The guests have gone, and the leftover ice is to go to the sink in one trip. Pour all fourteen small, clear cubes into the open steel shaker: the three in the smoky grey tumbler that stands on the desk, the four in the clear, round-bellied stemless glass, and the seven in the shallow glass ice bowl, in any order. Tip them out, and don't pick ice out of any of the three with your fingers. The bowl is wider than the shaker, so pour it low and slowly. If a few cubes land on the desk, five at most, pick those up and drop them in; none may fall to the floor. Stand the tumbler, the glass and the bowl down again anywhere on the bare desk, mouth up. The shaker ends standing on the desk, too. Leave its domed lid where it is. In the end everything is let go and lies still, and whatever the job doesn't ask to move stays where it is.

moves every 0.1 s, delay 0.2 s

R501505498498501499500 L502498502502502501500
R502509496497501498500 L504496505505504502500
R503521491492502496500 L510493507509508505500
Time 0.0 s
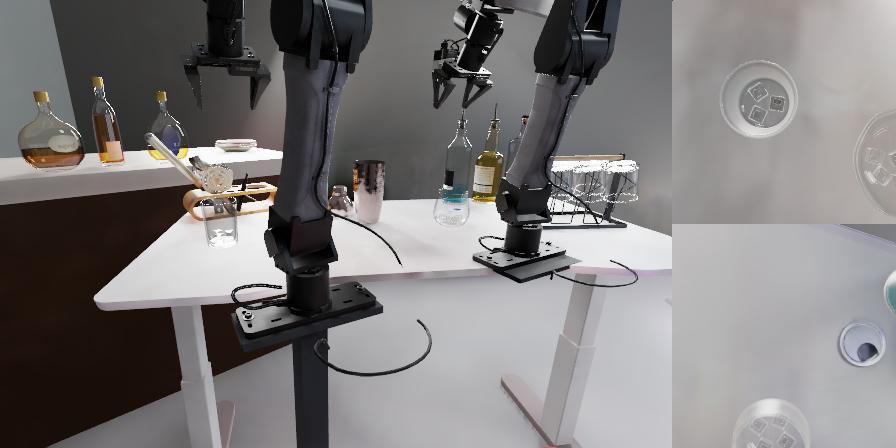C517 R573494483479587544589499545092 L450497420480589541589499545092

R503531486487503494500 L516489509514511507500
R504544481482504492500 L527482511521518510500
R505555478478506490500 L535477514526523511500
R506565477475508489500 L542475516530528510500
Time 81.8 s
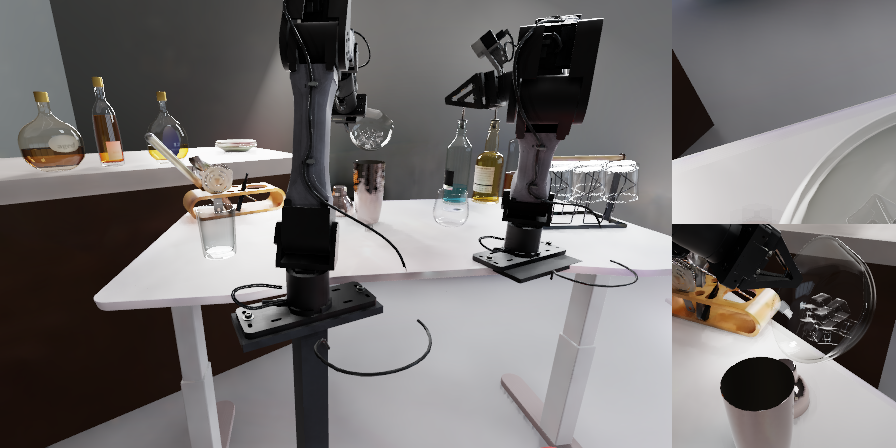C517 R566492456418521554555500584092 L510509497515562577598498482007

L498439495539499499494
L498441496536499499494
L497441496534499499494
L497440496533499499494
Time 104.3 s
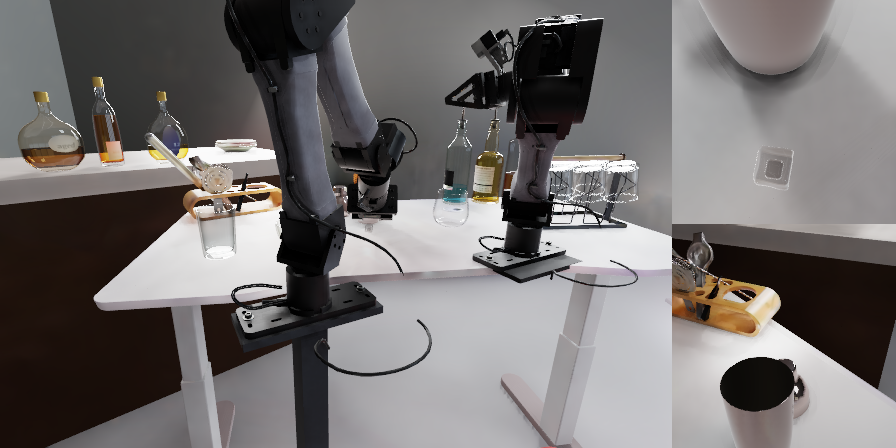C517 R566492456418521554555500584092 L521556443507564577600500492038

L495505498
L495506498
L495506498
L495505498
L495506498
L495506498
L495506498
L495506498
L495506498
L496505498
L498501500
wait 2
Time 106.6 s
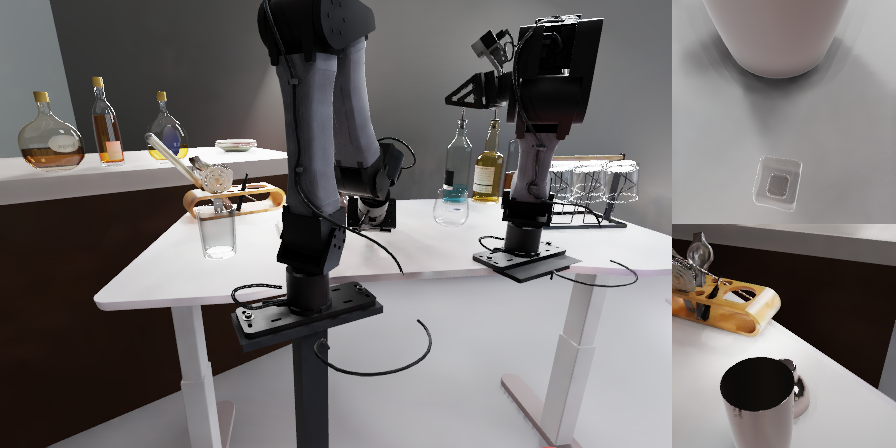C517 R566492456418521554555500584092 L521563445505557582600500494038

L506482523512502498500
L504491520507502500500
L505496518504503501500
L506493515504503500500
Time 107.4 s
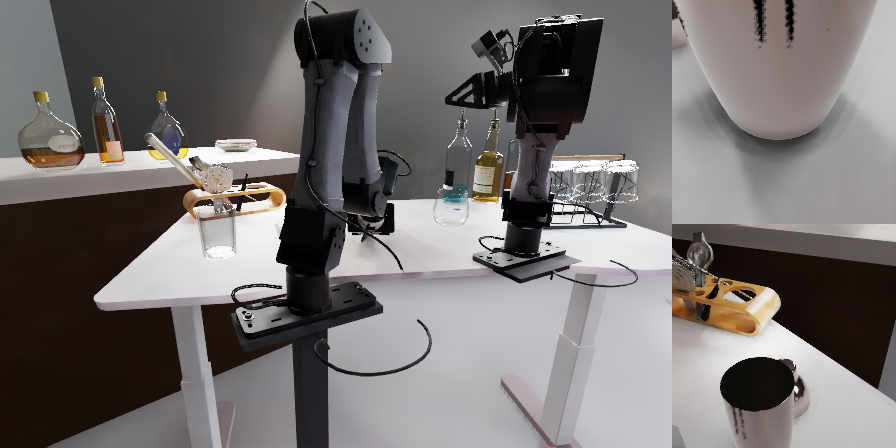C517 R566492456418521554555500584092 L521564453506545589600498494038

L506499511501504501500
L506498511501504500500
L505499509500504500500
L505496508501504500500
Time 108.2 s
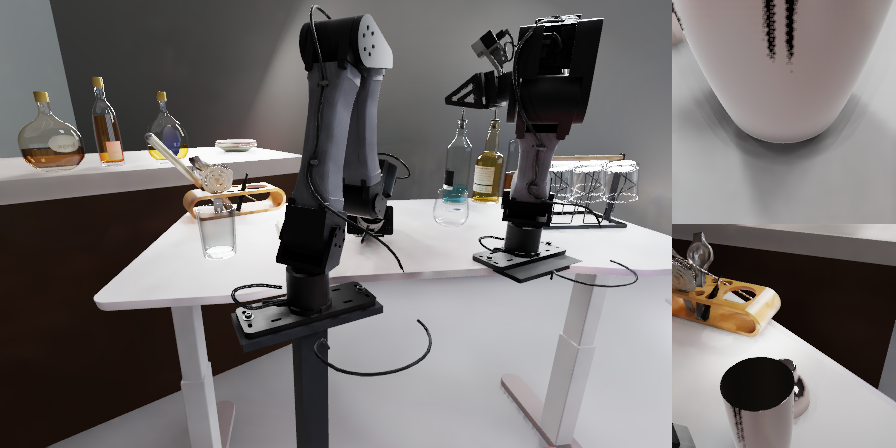C517 R566492456418521554555500584092 L521566455505546589600499494019

L506495507501504500482
L506495507501504500490
L505496506501503500490
L503498503
hold
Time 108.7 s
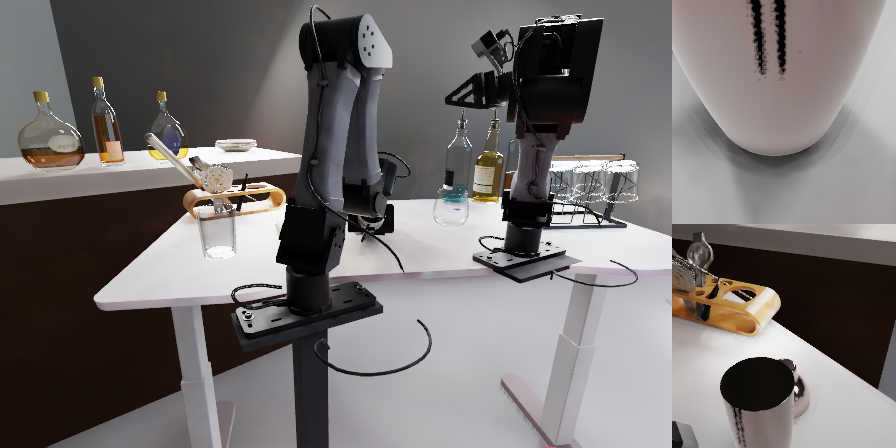C517 R566492456418521554555500584092 L522565457507545589600499493019

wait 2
L498502495499500501490
L495503489497500502490
L494500481497499502490
L492497473497498502490
L492488467495499502490
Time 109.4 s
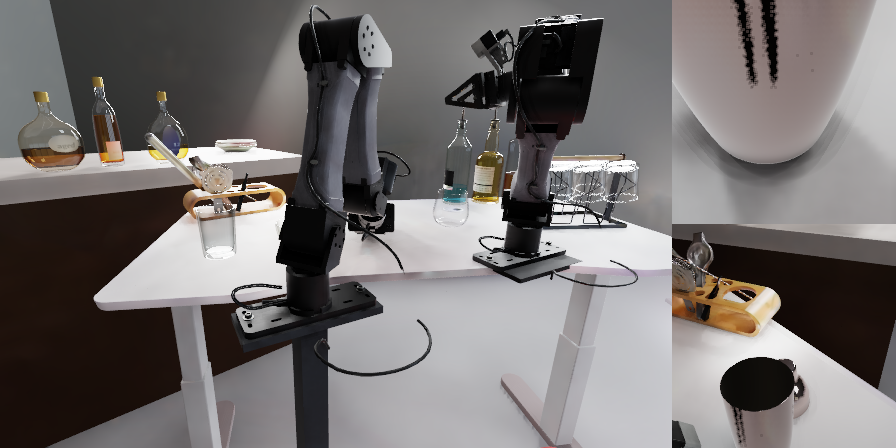C517 R566492456418521554555500584092 L523565457508545589600499491019

L492483465493499502490
L493472472487499501490
L493470478481499502490
L494472482472501504490
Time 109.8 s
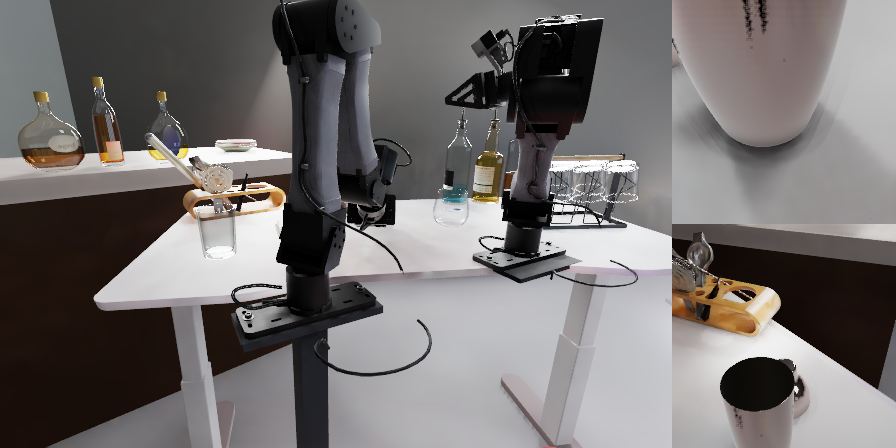C517 R566492456418521554555500584092 L522556450511545589599499489019

L495475482466503506490
L491493478464503508490
L489508472465503509490
L490515469467503509490
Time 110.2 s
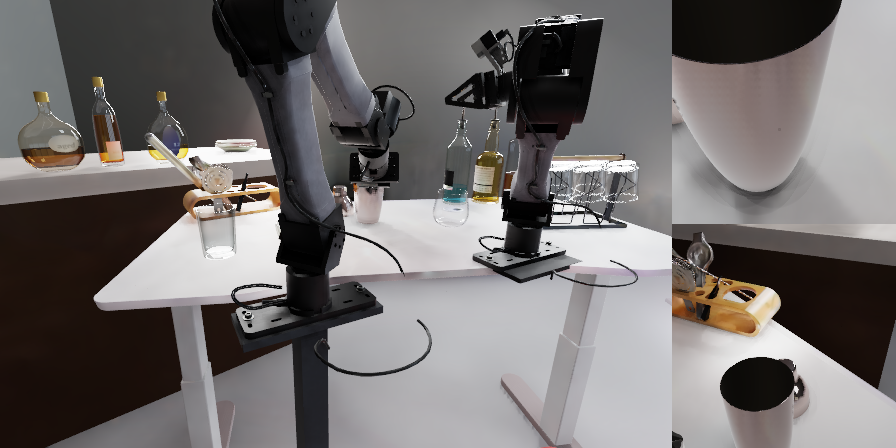C517 R566492456418521554555500584092 L524538452513552585599496487019

L491511473470503508490
L493494478469503507490
L494479480468503507490
L494471482468504507490
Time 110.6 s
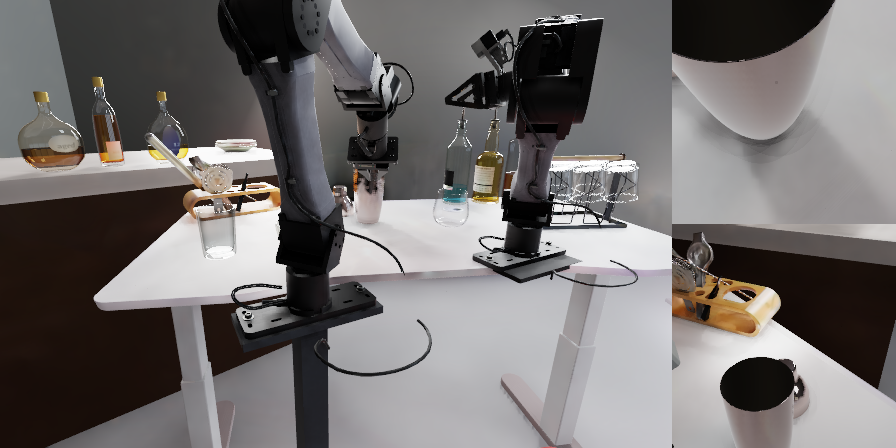C517 R566492456418521554555500584092 L523533449511574567599499485019

L493474479467505508490
L491489484470506508490
L491499492474506508490
L493506503482505506490
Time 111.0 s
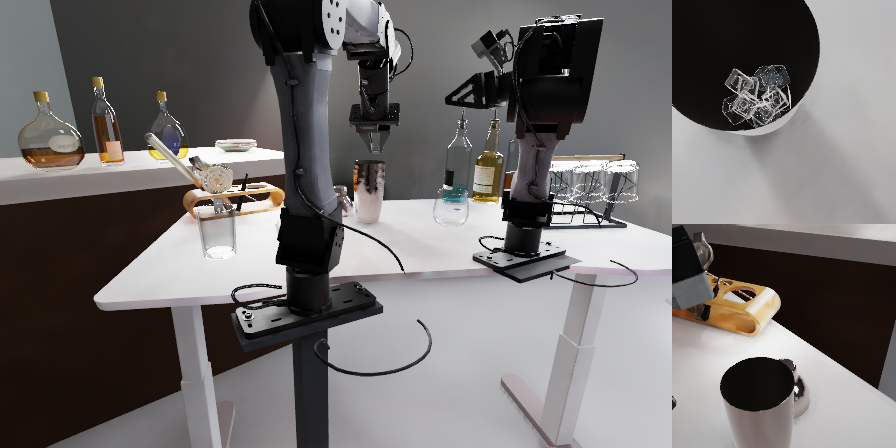C517 R566492456418521554555500584092 L524518453511585551598498483019

L496507513490505504490
L500505521496505502490
L500504513497504501490
L500504519499504500490
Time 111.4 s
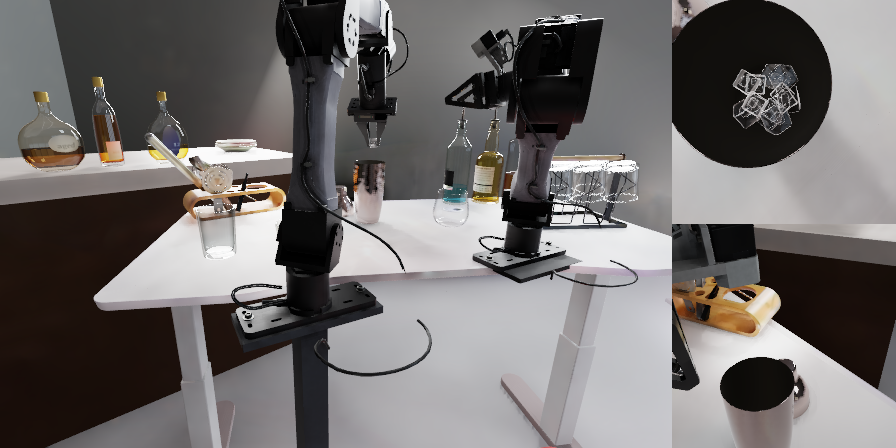C517 R566492456418521554555500584092 L523516460509591541598500479019

L500505522499504500490
L501505525500503500490
L502508524500503500490
L502509520501503500490
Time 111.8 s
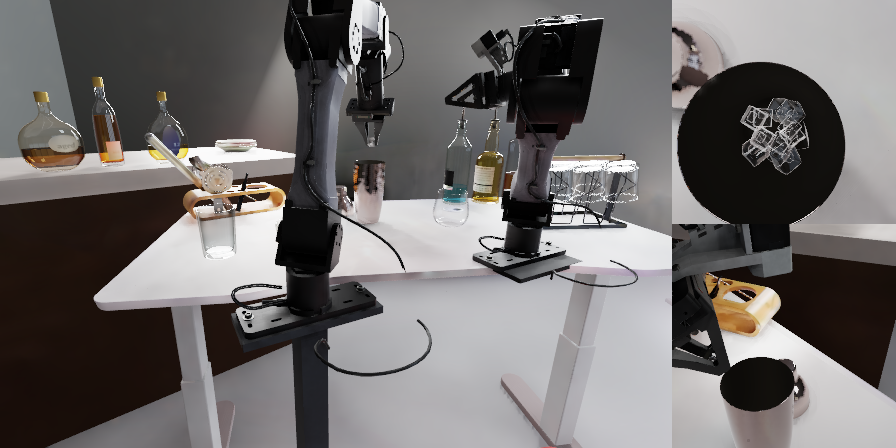C517 R566492456418521554555500584092 L523517468510590542597500476019

L503507519501503499490
L502505515
L502507509
L502510504
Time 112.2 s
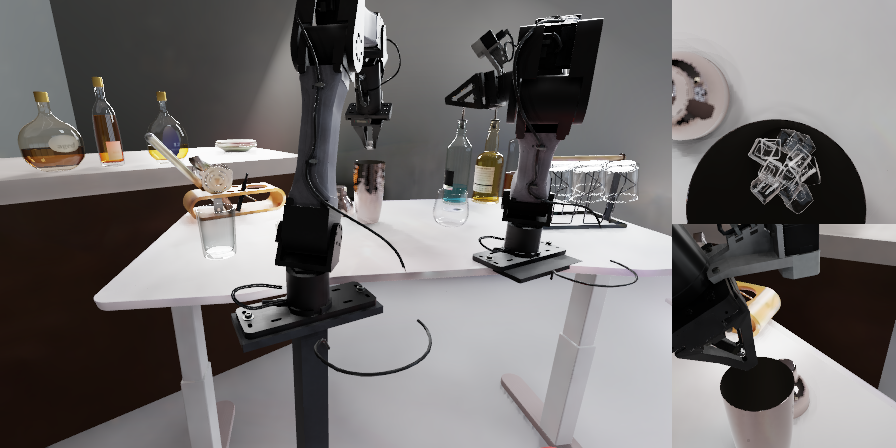C517 R566492456418521554555500584092 L523519474511590543597500474019

L502512502
L501516500497501500490
L500520498496501501490
L500518497496501501490
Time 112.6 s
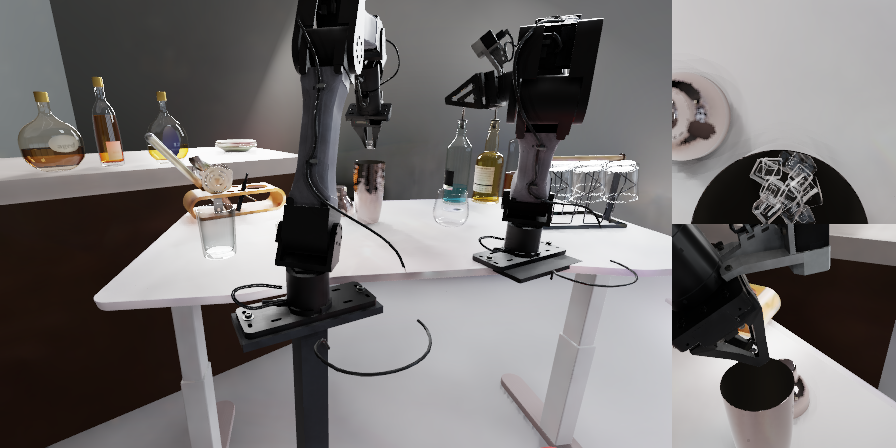C517 R566492456418521554555500584092 L523519477512589545596500473019

L499519495495500501490
L498517494495500501490
L498516494495500501490
L499515495496500501490
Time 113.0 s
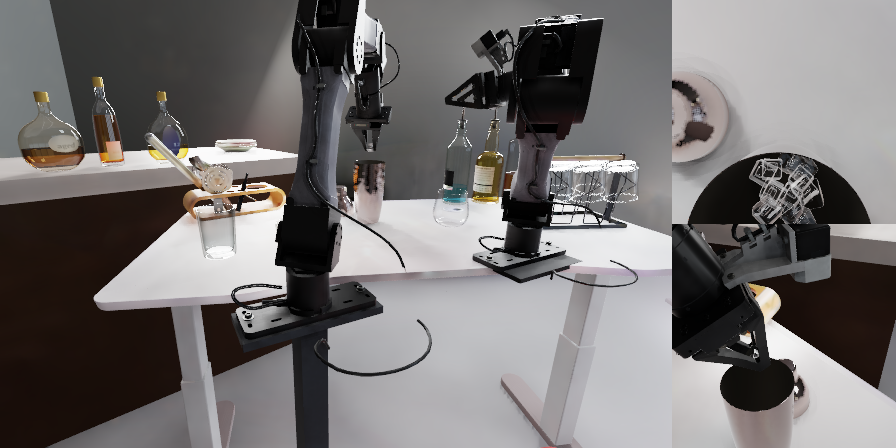C517 R566492456418521554555500584092 L523521477512589544596500473019

L499513496496500501490
L499512496496500501490
L499512496496500501490
L499511495496500500490
